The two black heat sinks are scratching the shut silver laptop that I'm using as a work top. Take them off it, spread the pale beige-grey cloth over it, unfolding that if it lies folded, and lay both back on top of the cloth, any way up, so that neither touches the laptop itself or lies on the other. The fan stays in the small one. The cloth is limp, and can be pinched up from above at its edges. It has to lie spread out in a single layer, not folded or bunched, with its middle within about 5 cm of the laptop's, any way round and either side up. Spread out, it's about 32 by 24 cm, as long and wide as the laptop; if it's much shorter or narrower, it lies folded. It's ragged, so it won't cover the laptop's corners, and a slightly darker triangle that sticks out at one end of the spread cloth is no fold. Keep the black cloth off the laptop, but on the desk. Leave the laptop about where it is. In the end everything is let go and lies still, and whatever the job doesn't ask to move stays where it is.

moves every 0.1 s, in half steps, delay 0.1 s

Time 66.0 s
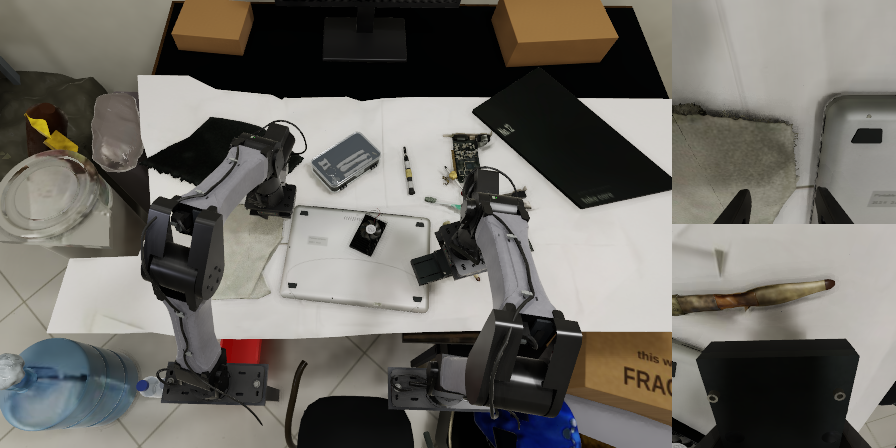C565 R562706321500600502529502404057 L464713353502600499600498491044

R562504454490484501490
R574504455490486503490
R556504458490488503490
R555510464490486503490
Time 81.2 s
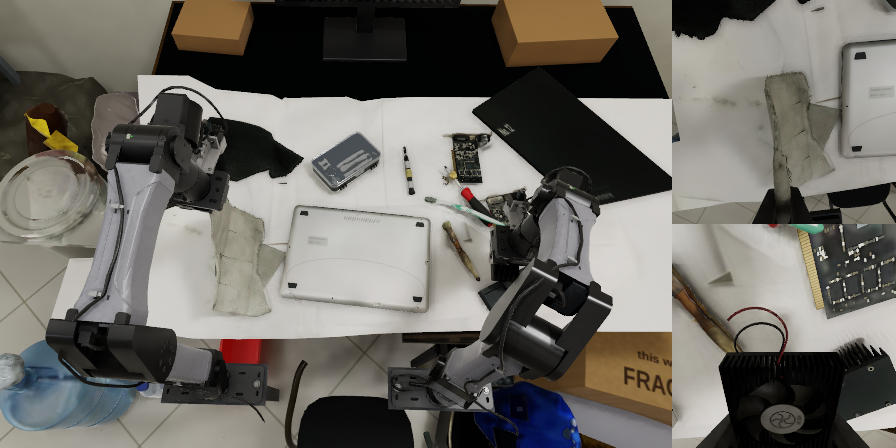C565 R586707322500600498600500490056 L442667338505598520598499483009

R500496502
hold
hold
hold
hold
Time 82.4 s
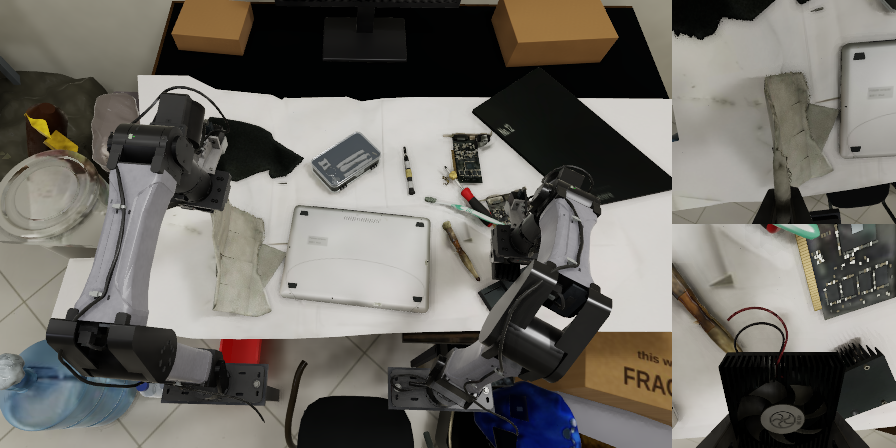C565 R587707322500600498600499490056 L444667338505598520598499482009

L581488490503502492492
L583488490503498490492
L583486490503496490492
L587488489503496488492
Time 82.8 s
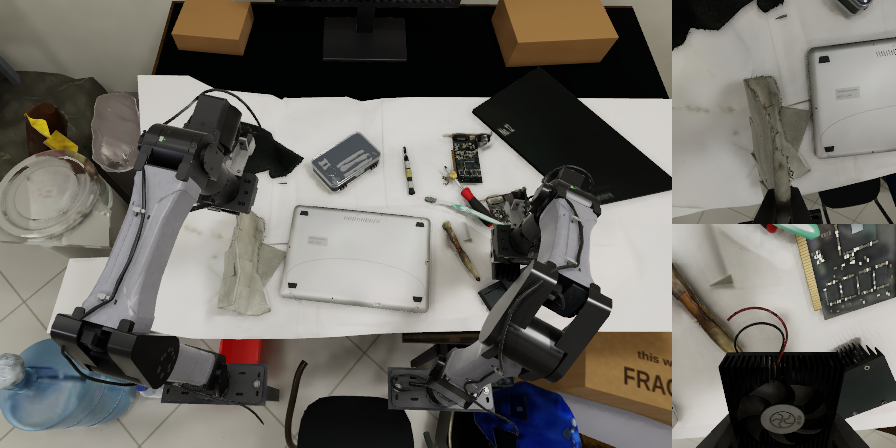C565 R587707322500600498600499490056 L458665336509597522597496478009

L568492493501496490492
L566496498499496492492
L574498501499496492492
L590498499499498490492
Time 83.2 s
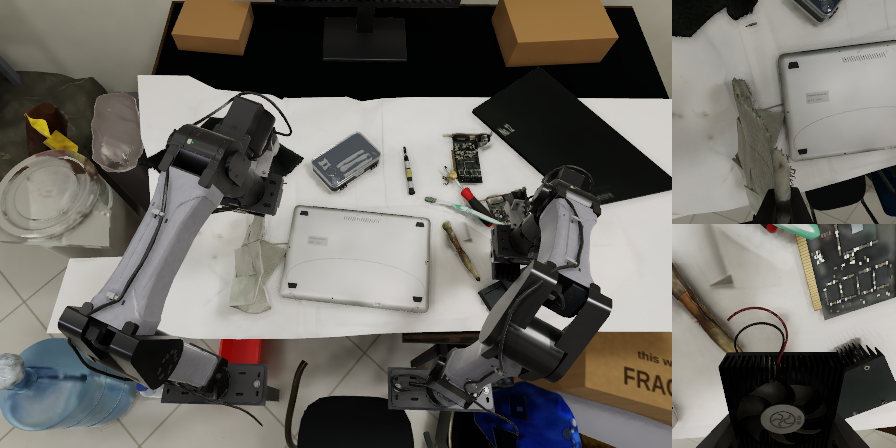C565 R587707322500600498600499490056 L468664335513597522597493477009

L570498497499498492492
L567500503499496492492
L573502509499496492492
L590504511497498492492
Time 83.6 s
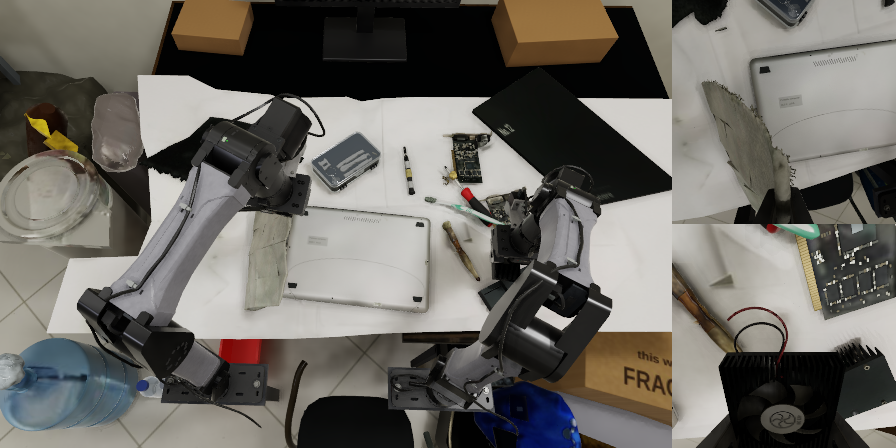C565 R587707322500600498600499490056 L481664335516596521597489476009

L573506509497498494492
L569510509497498494492
L571510507499498494492
L587512509499500492492
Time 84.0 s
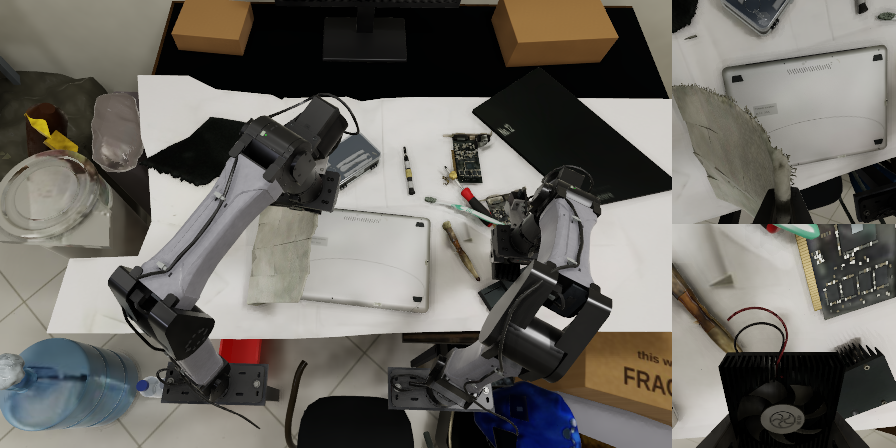C565 R587707322500600498600499490056 L492665336518596519596487476009

L571512507499500494492
L567524511498498496492
L570532513
L584540514498500496492
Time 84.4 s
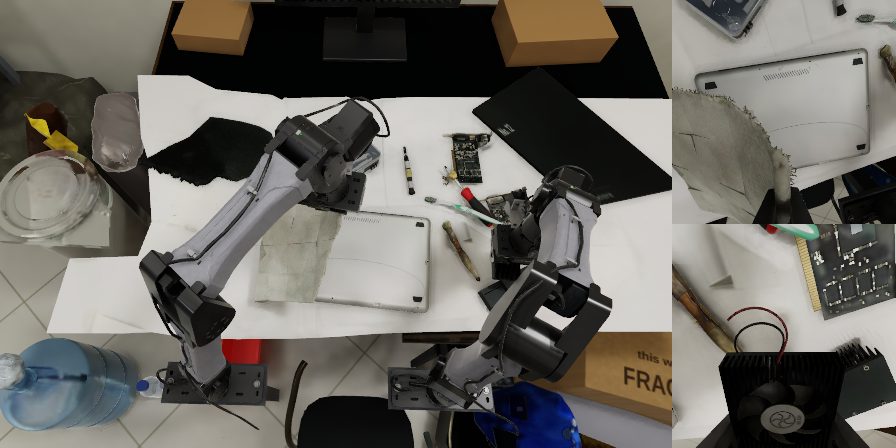C565 R587707322501600499600499490056 L503668337519597517596486475009

L567534511
L564536514500500496492
L566540514
L578548514500500496492
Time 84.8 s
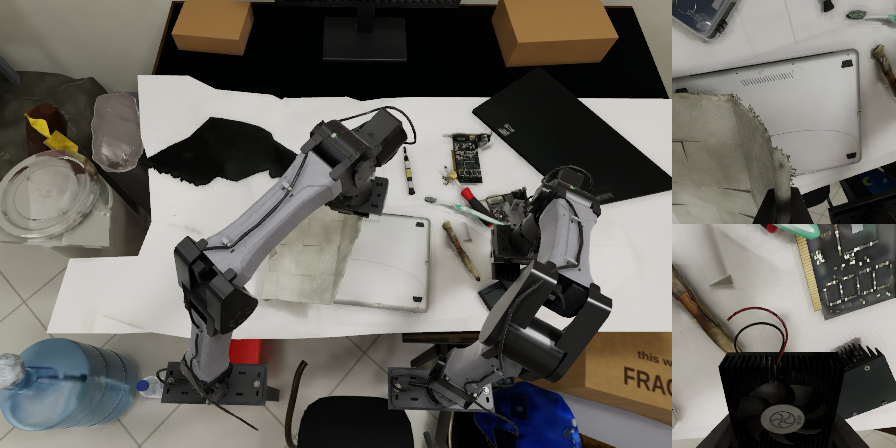C565 R587707322500600499600499490056 L512675338518597515596486475009

L568544513
L568548513501502494492
L566550514503500492492
L576556513505500491492
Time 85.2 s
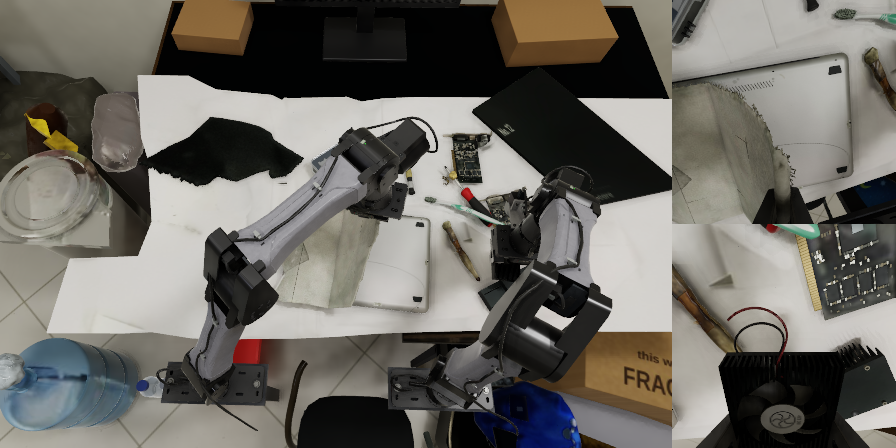C565 R587707322500600498600499490056 L521682339518597514595486474009

L565552510503502494492
L565560510501502494492
L566560514503500492492
L574564515505500489492
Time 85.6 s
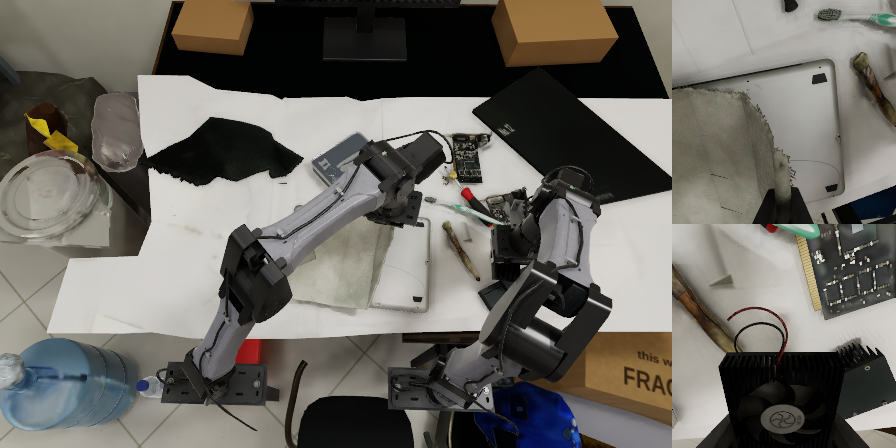C565 R587707322500600498600499490056 L530691339519597513595485473009

L563554510505502491492
L567558507505502489492
L567560509505502489492
L565560510505500489492
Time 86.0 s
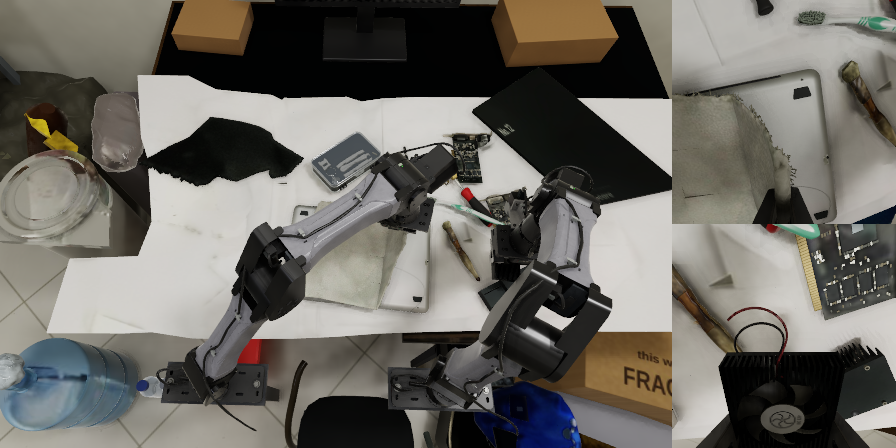C565 R587707322500600498600499490056 L538699340522596514594482472009

L563564506503500492492
L561558504503500492492
L557550502505500491492
L553544503505500491492
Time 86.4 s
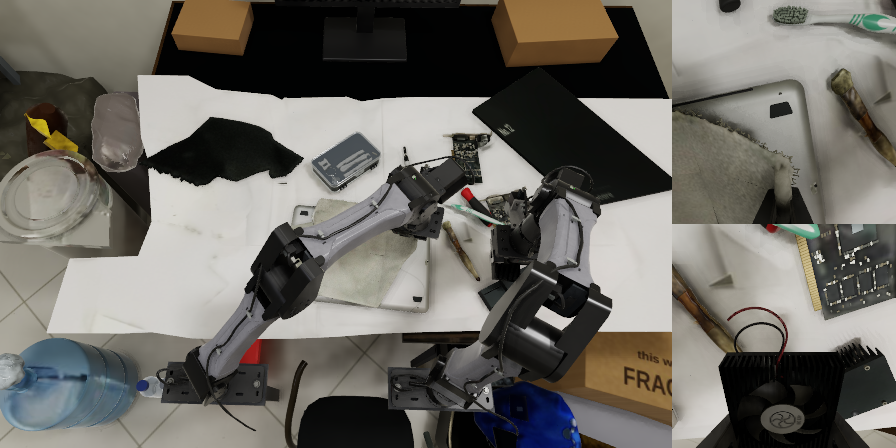C565 R587707322500600499600499490056 L544708340523596514594481471009

L547536503505500491492
L543532504505500491492
L535524507503500494492
L527516505503500494492
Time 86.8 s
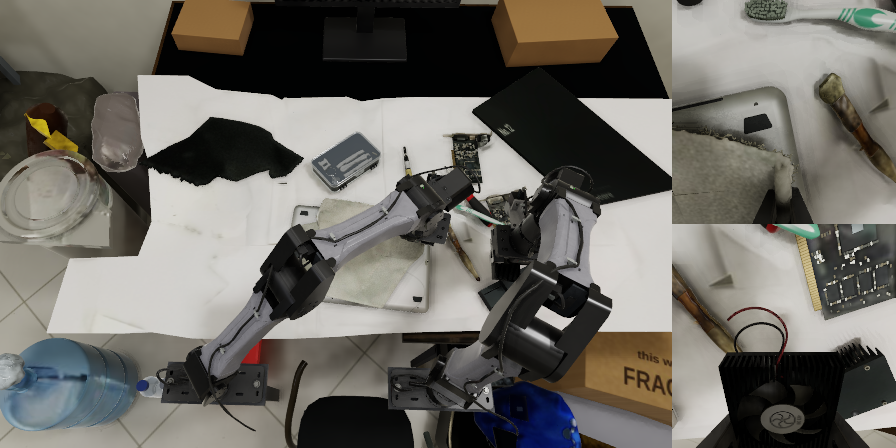C565 R587707322500600499600499490056 L548713339525596514594480471009

L523510506504500496492
L516510502
L516510500502500496532
L512512501502500498532
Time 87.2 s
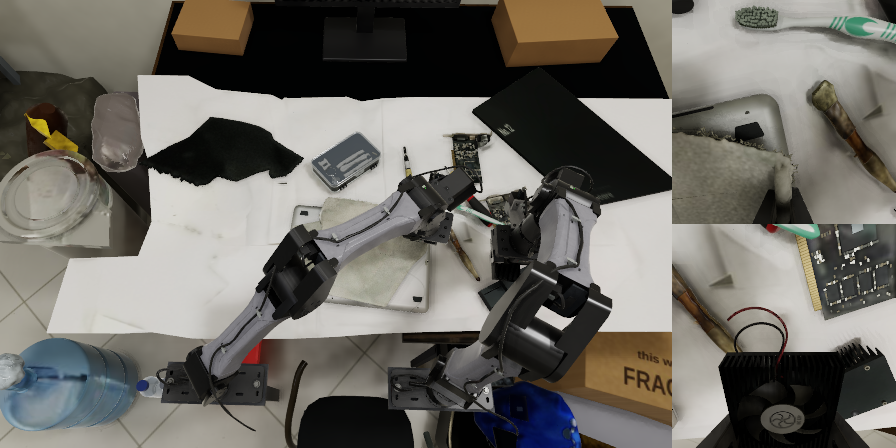C565 R587707322500600499600499490056 L550713340526595515593479471016

L512512499502500498524
L510512499
L506512499
L502510500
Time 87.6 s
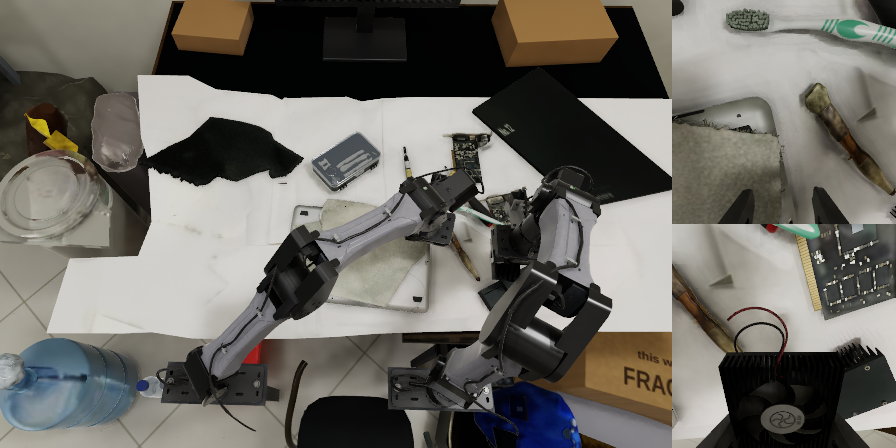C565 R587707322500600499600499490056 L552714340528595516593478471040

L498506502
L496484500
L494466499
L463446496500500502500
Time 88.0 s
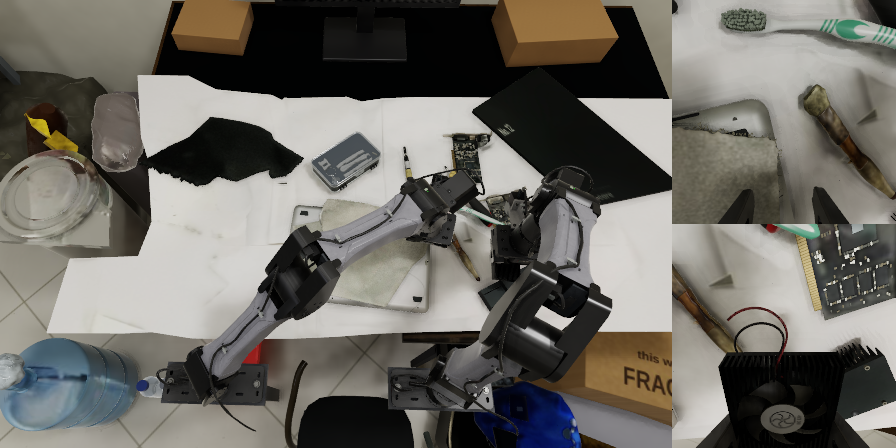C565 R587707322500600499600499490056 L552713340528594517593477471040

L431432491501502506500
L402432486503502508500
L397410490506504501500
L396402500510504497500
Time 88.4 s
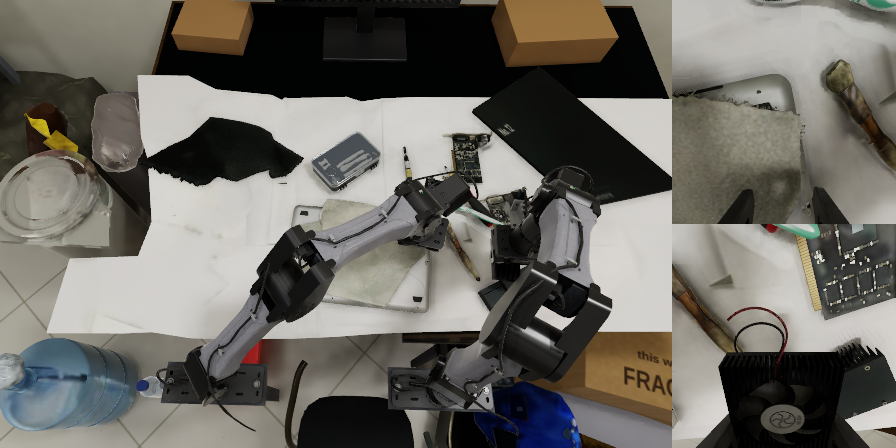C565 R587707322500600499600499490056 L542712336522597513594483470040

L429416511511504493500
L431430509512504495506
L426440501512506497506
L407440495510506499500
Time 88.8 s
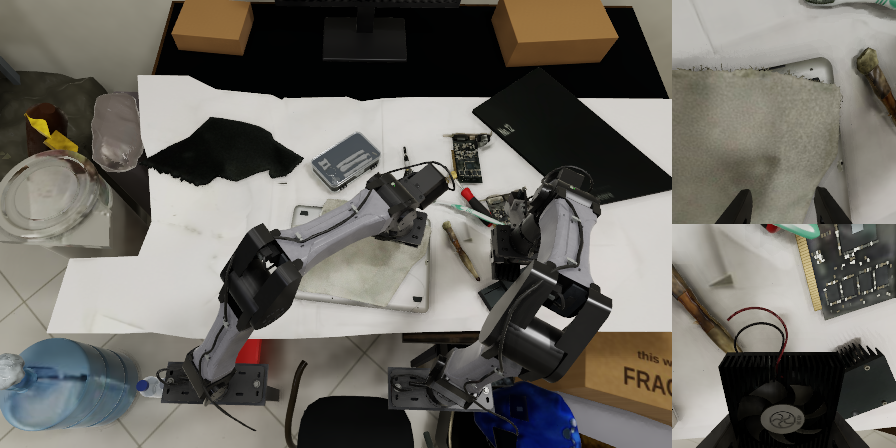C565 R587707322500600499600499490056 L531706336522596516594483470045

L428434503512504495500
L430428507514504495500
L426434503514506495500
L407440495510506499500
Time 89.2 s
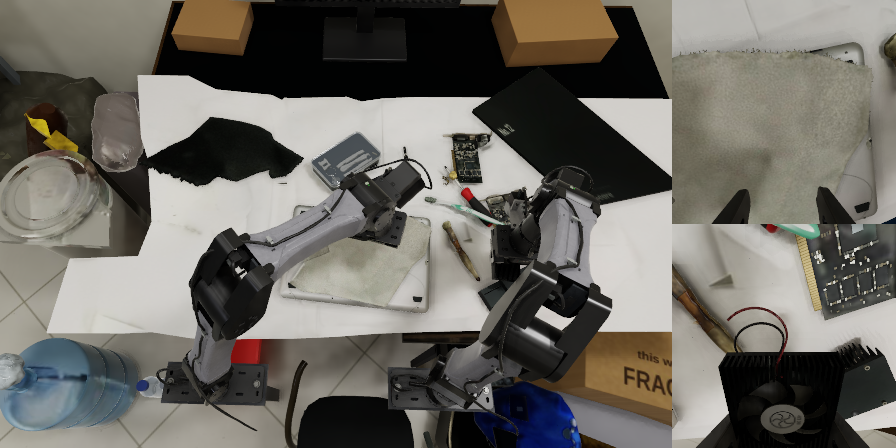C565 R587707322500600499599499490056 L521701335522596518594485469046

L426446499510506497500
L426442499510506497505
L419446492510508499505
L404448487508508501500
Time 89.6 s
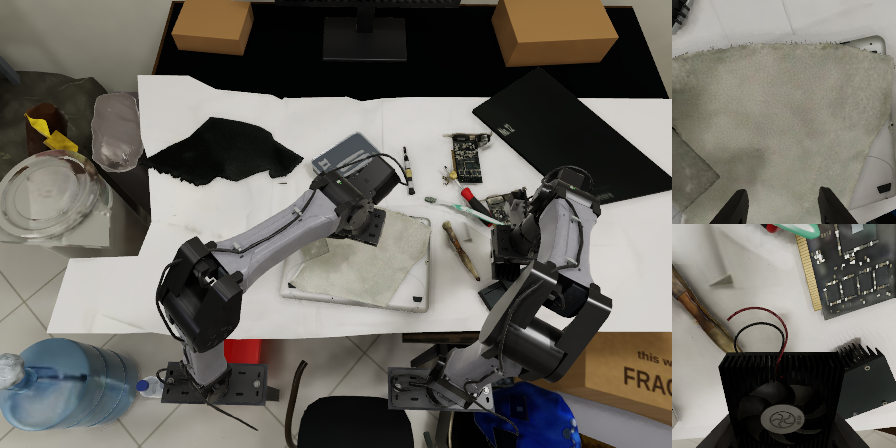C565 R587707322500600499599499490056 L510697335521596520593486467050

L423450492508506499500
L422450488508506499500
L414456480504508502500
L397458476502508504500
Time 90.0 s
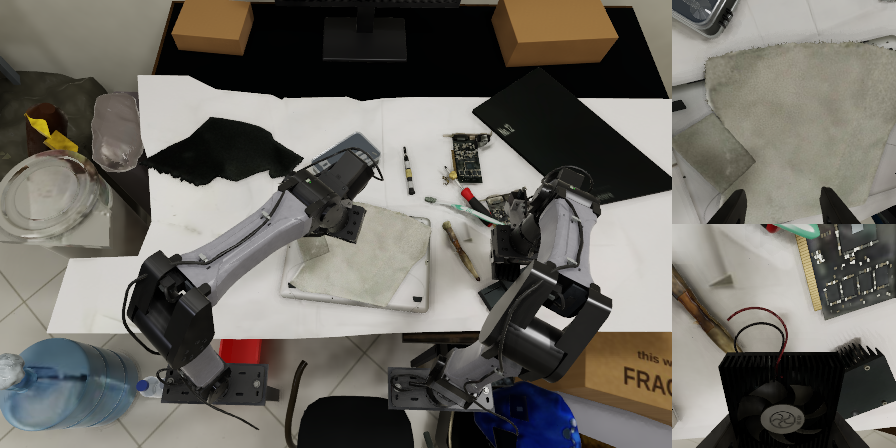C565 R587707322500600499599499490056 L501692336522595524593487466050

L415458478502506504500
L417460472502508504505
L414464464500510504500
L398464464498508504500
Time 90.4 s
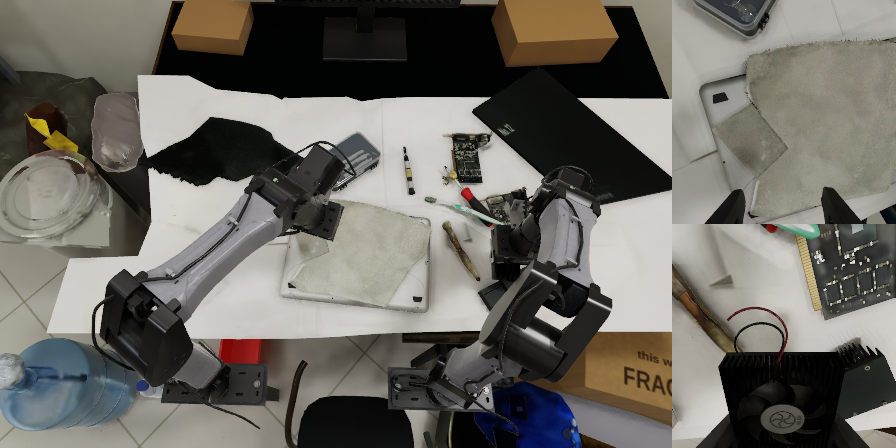C565 R587707322500600499599499490056 L489687337521594528593489465054

L418466466498508502500
L422466463498510502500
L420470460496512502500
L405468457496510502500
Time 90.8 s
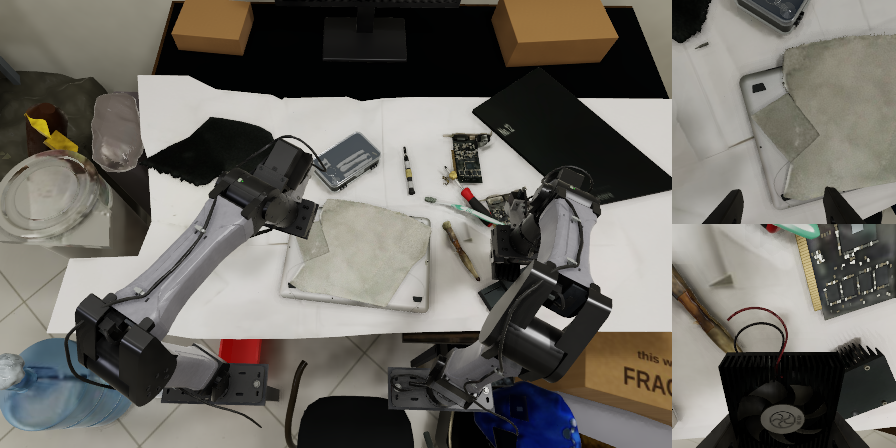C565 R587707322500600499599499490056 L476683337518594530594493465054

L427470457496510500500
L421456457498514500500
L408444463498516500500
L385422471500514500506
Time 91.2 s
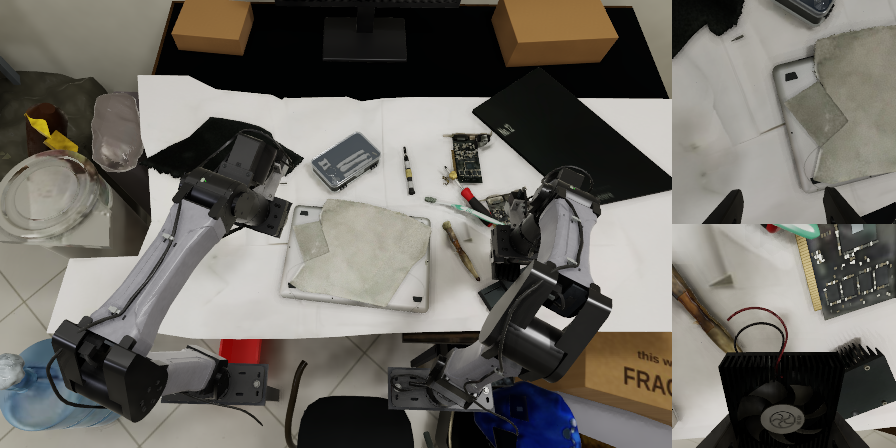C565 R587707322500600499599499490056 L462679336515594531594496466054

L385400475504516500506
L415404472506520497500
L440426464502522498500
L478458458496520496500
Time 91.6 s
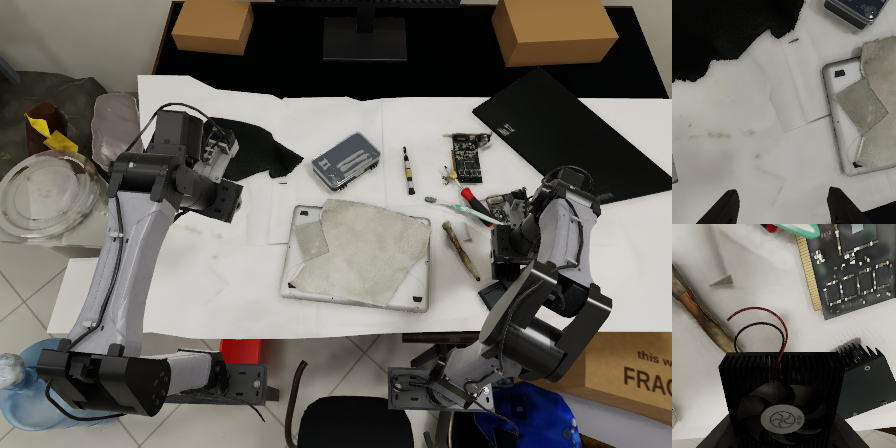C565 R587707322500600499599499490056 L443666340512592536594501466060

L500478458493518495500
L510490463493514493500
L511490469495510492500
L509488473495508490500
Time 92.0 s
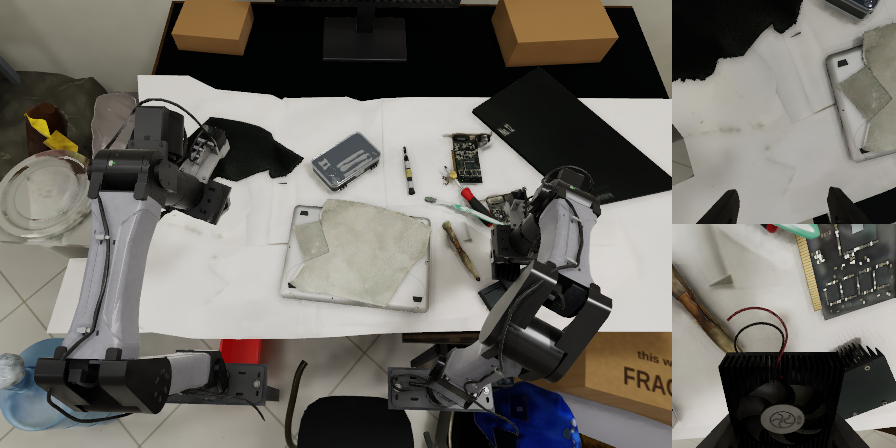C565 R587707322500600499599499490056 L442665337513593534592501462060

L509488473497506490500
L508488479497506492500
L506488483500504496500
L505488489
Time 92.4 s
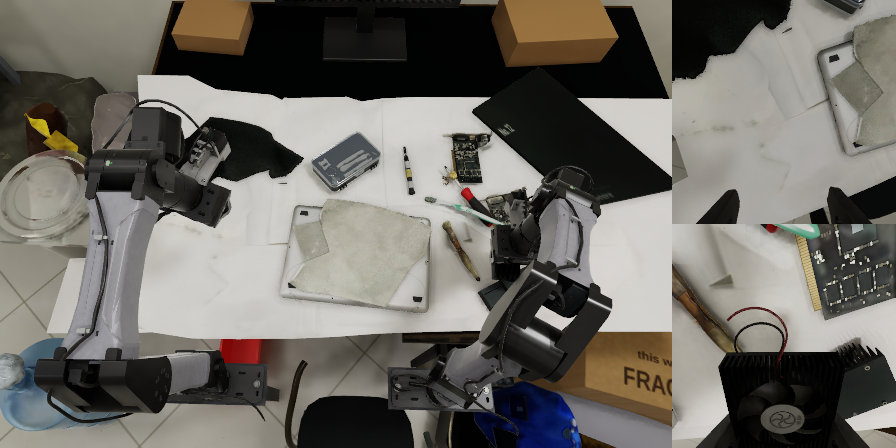C565 R587707322500600499599499490056 L443664335517594530591497459060

L501490494
L500492498
L500494500
hold
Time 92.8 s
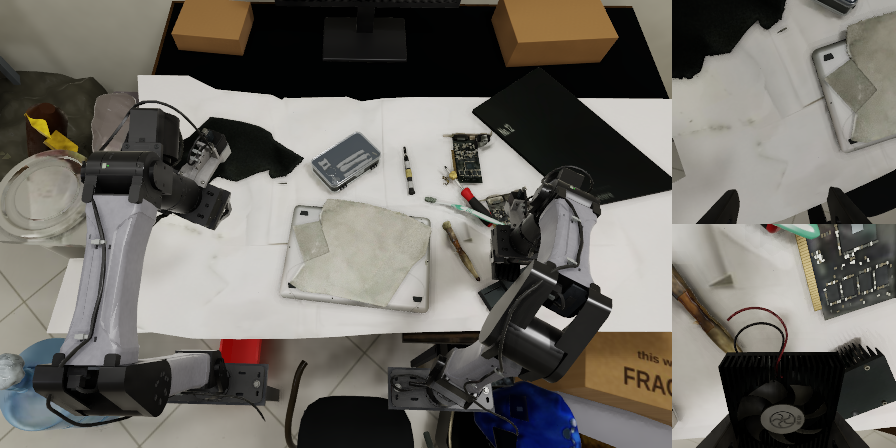C565 R587707322500600499599499490056 L443663334518593531591497459060

hold
hold
R482500502
R466500503
R440500504
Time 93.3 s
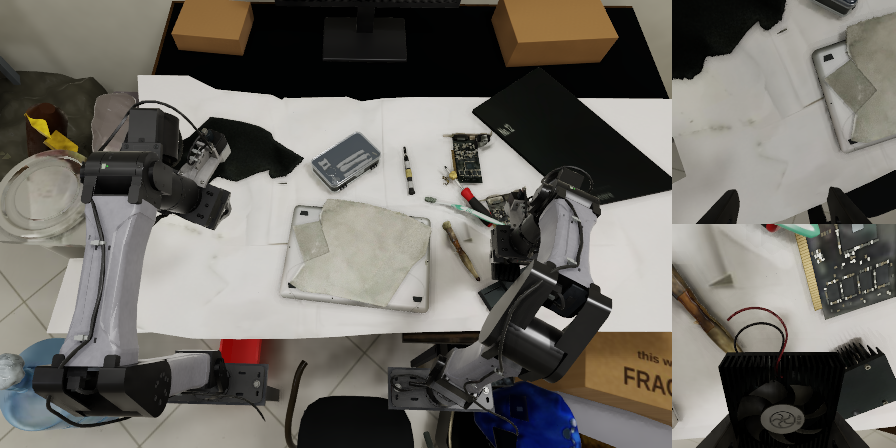C565 R585707322500600498599500489056 L443663334518593531591497459060

R421500510
R415500510
R415502510
R415502510502508498490
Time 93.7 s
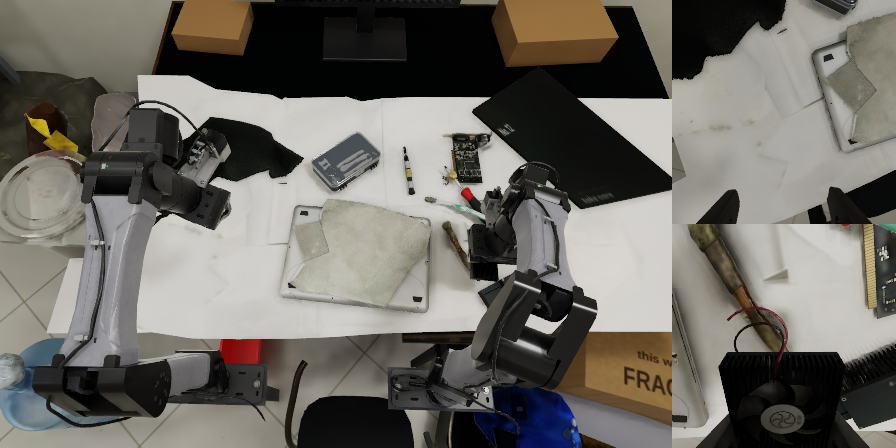C565 R571707323500600498600499493056 L443663334518593531591497459060

R413502511502508498490
R440502508502508500490
R442502508502510500490
R437502508502510500490
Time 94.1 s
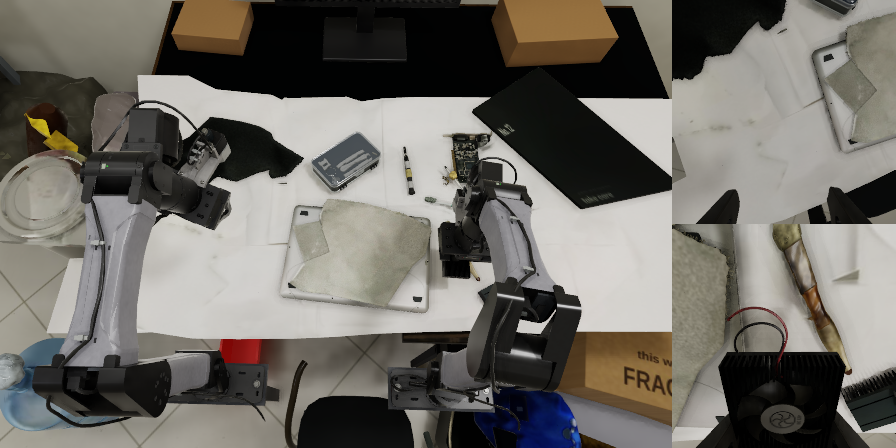C565 R560707324501600498600499492056 L443663334518593531591497459060

R417502510502508500490
R437502508
R438502508502508500490
R435502510502508500490
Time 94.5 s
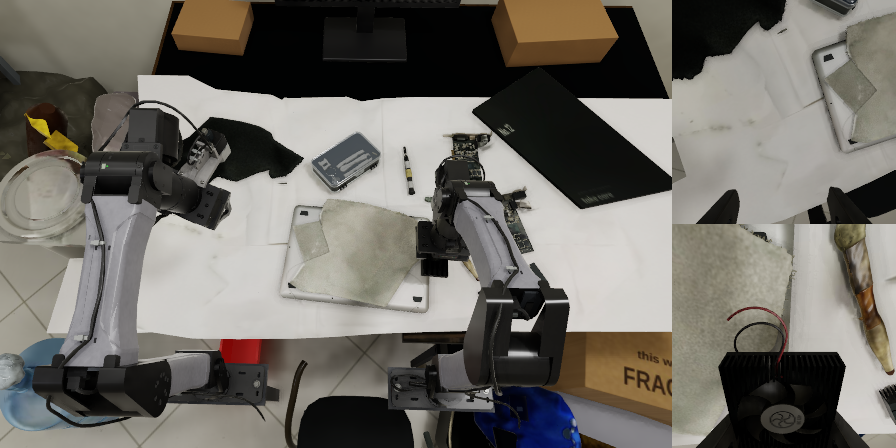C565 R548707324501600498600499492056 L443663334518593531591497459060

R417504512500506500490
R435504512
R437504516500508500490
R432504523502508500490
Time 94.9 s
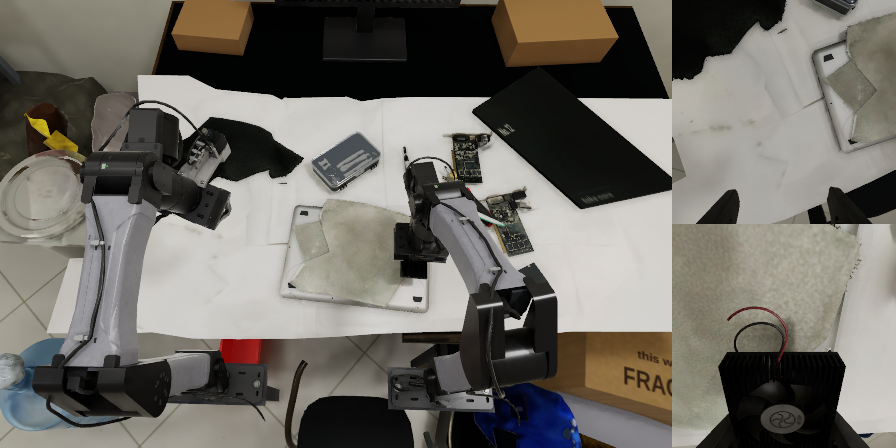C565 R537708324501600497600499492056 L443663334518593531591497459060

R414502527502506500490
R432502525
R432502527502508500490
R428502525502508500490
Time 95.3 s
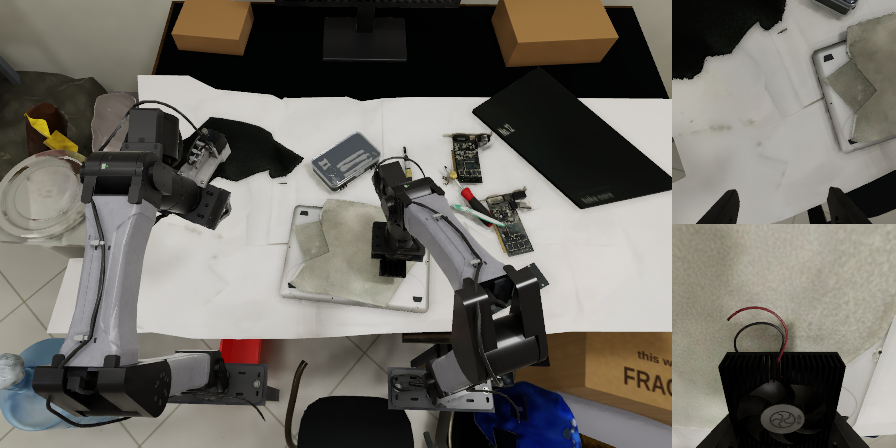C565 R526708325501600498600499492056 L443663334518593531591497459060

R410502525500506500490
R432504519
R434504519500506500490
R429506515498506498490
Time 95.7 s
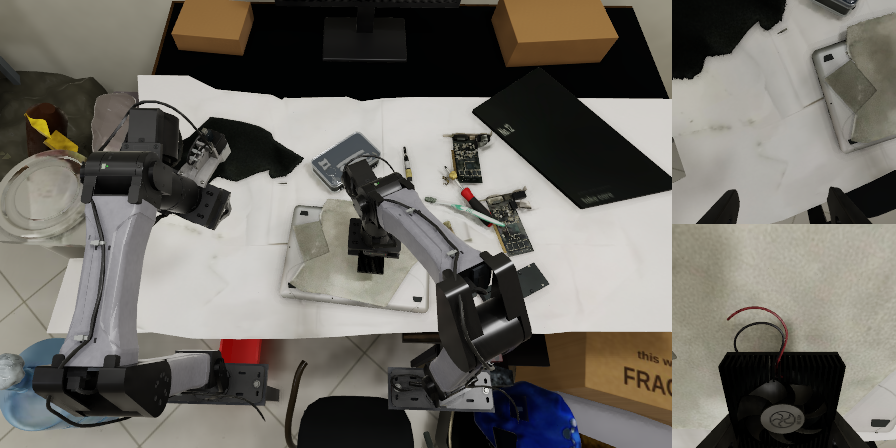C565 R515708327501600499600499491056 L443663334518593531591497459060

R409506519
R429506511
R437512508496506496490
R434516506496506496490
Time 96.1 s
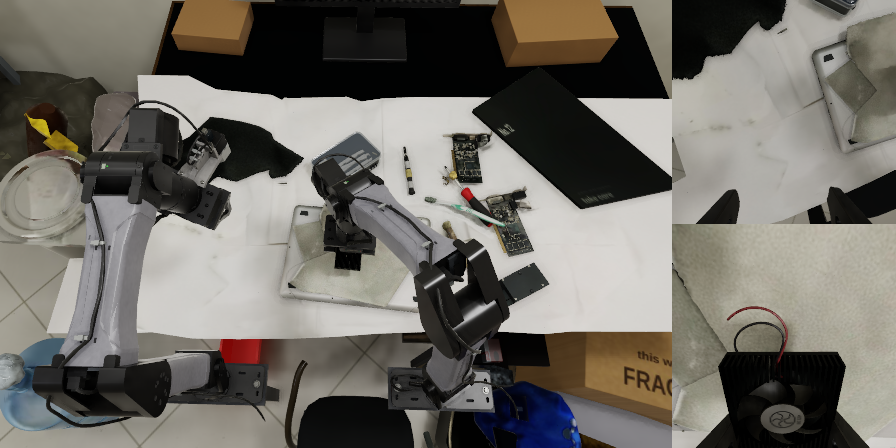C565 R503708329500600500600500491056 L443663334518593531591497459060

R437516508496506496490
R448532501496502496490
R470546501496504496490
R482554506496504496490
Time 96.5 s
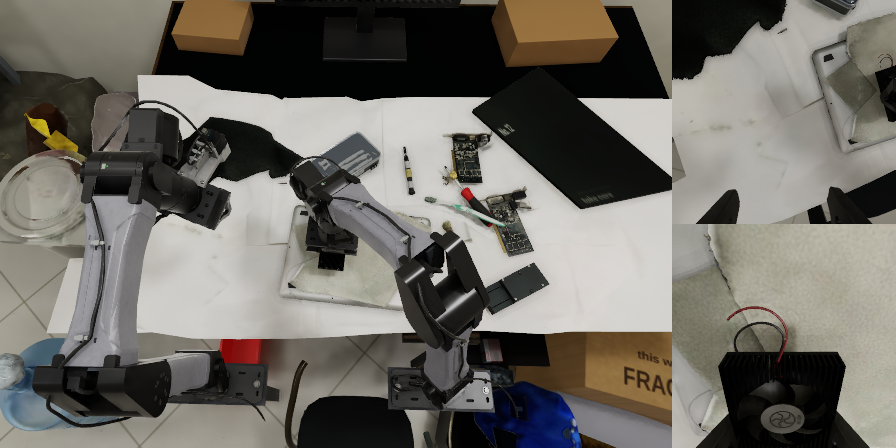C565 R495711329501600499599499490056 L443663334518593531591497459060

R487560507
R490554501
R494548499
R494536499
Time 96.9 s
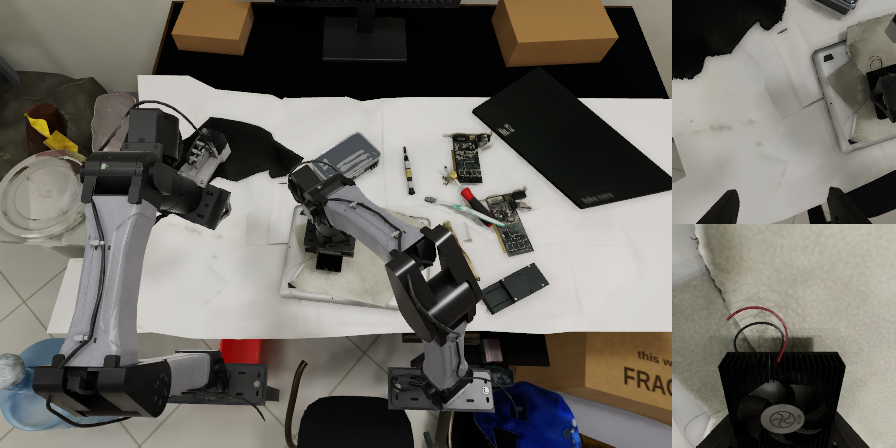C565 R494715330501600499599499488056 L443663334518593531591497459060

R494530499
R496528496
R497526494496498496490
R497528494496498496490
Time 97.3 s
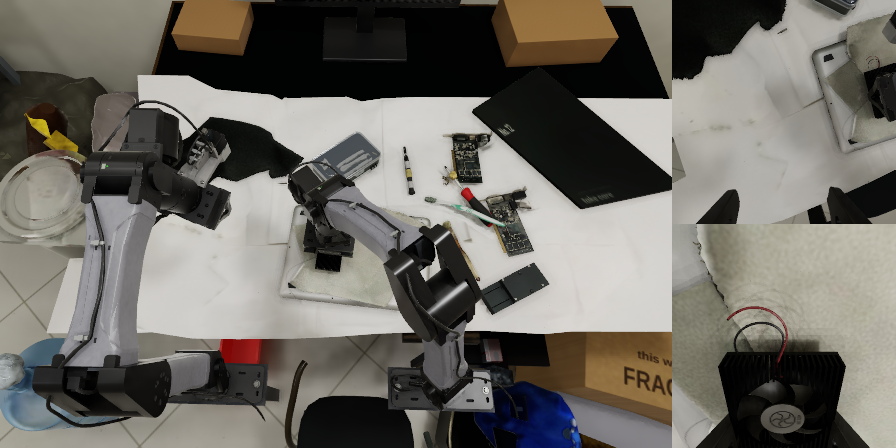C565 R493716331500600500599500488056 L443663334518593531591497459060

R497526492495498494490
R497522494496498496524
R498514496498500496524
R500504500500500498518
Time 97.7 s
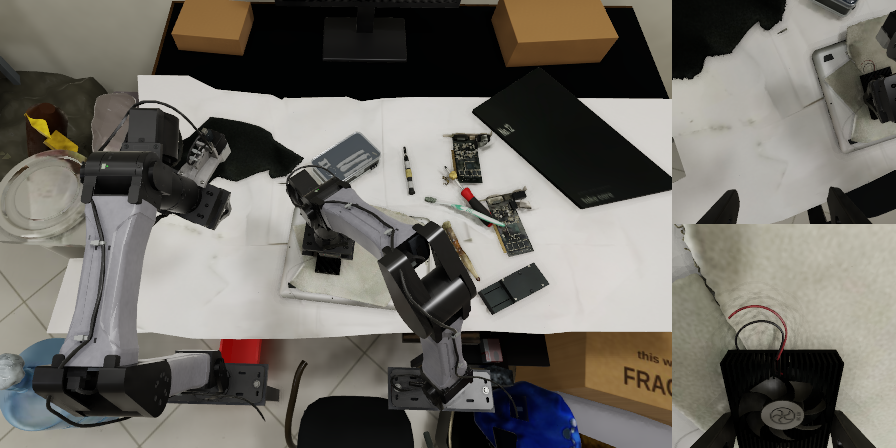C565 R493719330501600498599498489078 L443663334518593531591497459060

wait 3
R502490502
R502478502
R504448502500504500500
R506420499500506500500
R532412497500516500500
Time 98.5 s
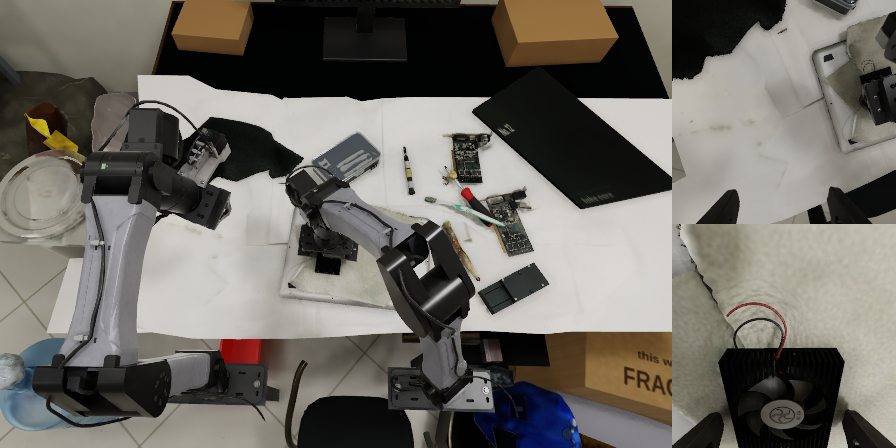C565 R493718330502600498599498489078 L443663334518593531591497459060

R561414488502524500500
R565428482500522500500
R582446480500524500500
R592468475498524498500
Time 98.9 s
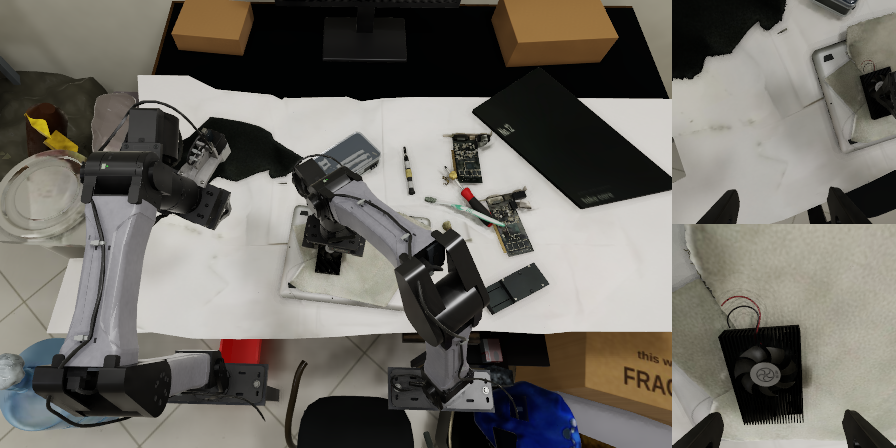C565 R497709330501600499598499481078 L443663334518593531591497459060

R604480470498526498500
R578478478500520500500
R573474483504520502500
R575476485504520502500
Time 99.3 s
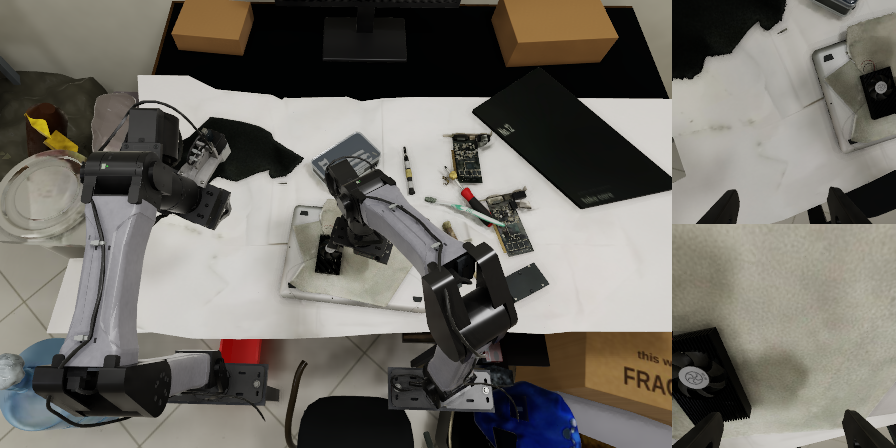C565 R511708326502600496595497468078 L443663334518593531591497459060

R590480479504524502500
R571478489506520501500
R569478489506518501505
R573480489506516501505
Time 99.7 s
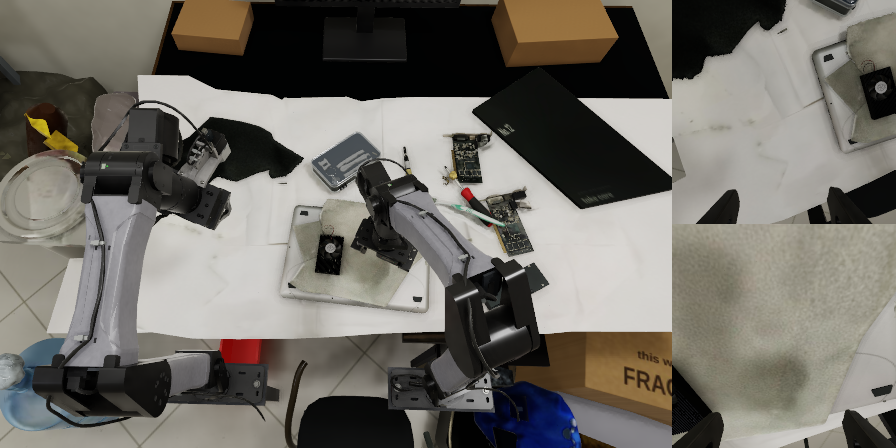C565 R522708324502600495590496457080 L443663334518593531591497459060

R589484481506520501500
R571482487506514501500
R567480487506512501500
R571482487506512501500
